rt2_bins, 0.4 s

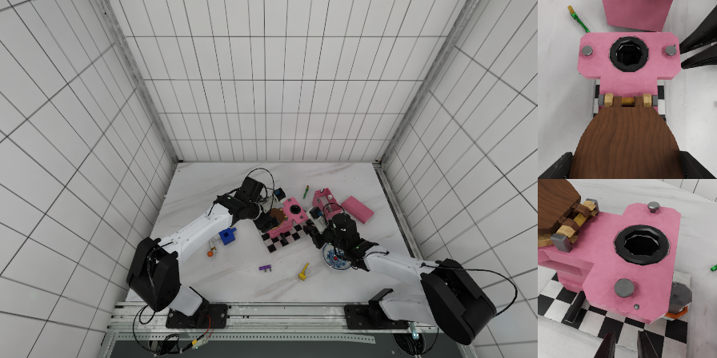R 290 -91 106, 61 61 -50, 70 -71 -2, 19. L 302 51 167, 31 -54 -78, -88 -48 -1, 79. Camera -119 57 882, 64 1 -76, 0 -100 0

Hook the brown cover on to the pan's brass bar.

0 128 128 128 128 128 128 200 126 131 121 98 113 129 152
